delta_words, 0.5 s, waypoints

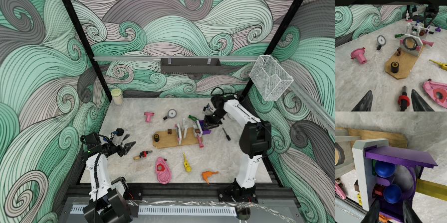R 250 741 490, -33 94 -8, 91 34 23, 34. L -202 667 365, 67 36 65, 69 -1 -72, 58. Camera 861, 0 76 65, 100 0 0

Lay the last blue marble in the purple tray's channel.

R tipnear 1 open 1 L right 0 tipaway 0 open 1
